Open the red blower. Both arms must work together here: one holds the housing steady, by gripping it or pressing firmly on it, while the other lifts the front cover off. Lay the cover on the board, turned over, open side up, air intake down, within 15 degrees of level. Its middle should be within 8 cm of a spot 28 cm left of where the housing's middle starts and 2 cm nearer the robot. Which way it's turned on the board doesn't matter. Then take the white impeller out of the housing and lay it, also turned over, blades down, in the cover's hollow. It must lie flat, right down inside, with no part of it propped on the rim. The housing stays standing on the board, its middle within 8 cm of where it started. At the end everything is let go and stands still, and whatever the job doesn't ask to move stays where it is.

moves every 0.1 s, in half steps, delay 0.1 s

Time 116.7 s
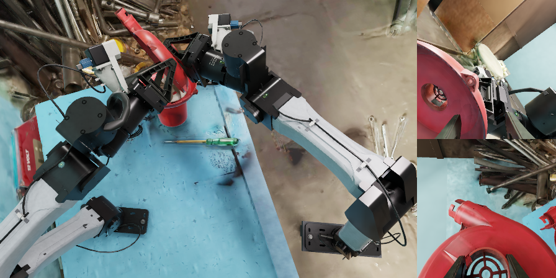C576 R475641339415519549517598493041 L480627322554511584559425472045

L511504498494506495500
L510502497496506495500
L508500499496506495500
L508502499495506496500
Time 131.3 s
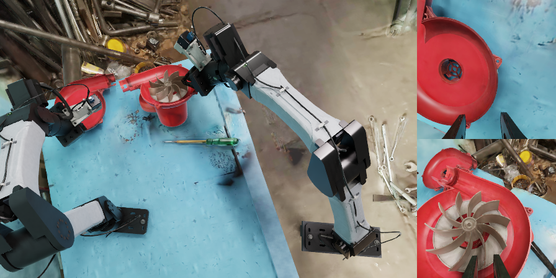C576 R479685341428567517551535578017 L402700314499596528566522428035

R494506501 L501414538525446476500
R494508501 L502414537525446476500
R494506501 L502412537525446476500
R494508501 L502412537525446476500
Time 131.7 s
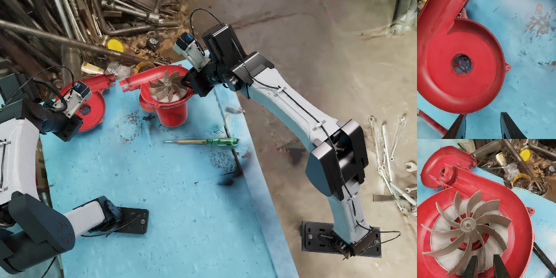C576 R478686340429568517552535578017 L402694316500595531584516449036

R493506502 L504412535524446475500
R492508501 L505412534524446475500
R493510502 L505412534525446476500
R492510501 L506412532525446476500
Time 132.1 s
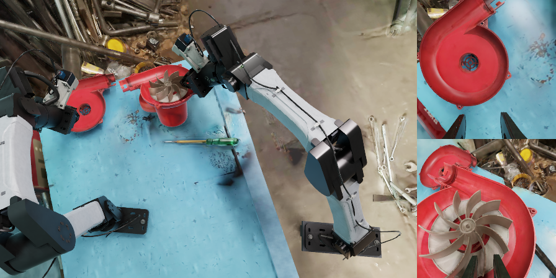C576 R477687340429568517551534579017 L402687317501594533596509474036

R494510501 L507412530525448476500
R494510501 L507416530524452478500
R497510500 L507424528522462481500
R497512500 L508428526522468484500
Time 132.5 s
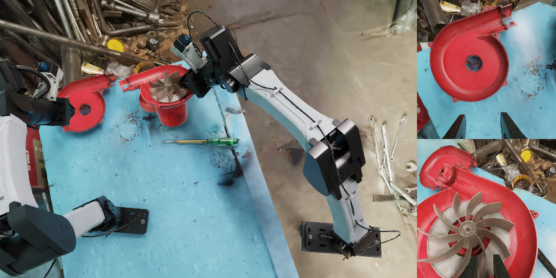C576 R476687341428568517551534579017 L401682319500594535600500499036

R497514498 L508432526521474486500
R496514499 L509432524521476488500
R498512499 L509438524519482492500
R498512499 L509440522519484492500
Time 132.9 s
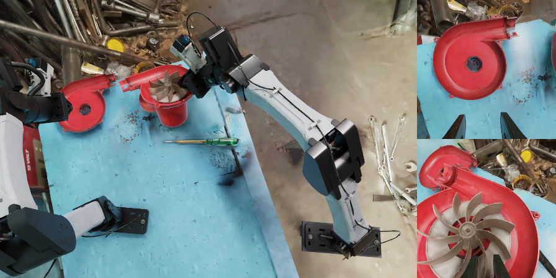C576 R476688341428568517551534579017 L401679319500593537599495512036

R498512499 L509438522519484492500
R498512499 L508440523520486493500
R500514500 L508442523519490494500
R500514500 L509448522520494497500
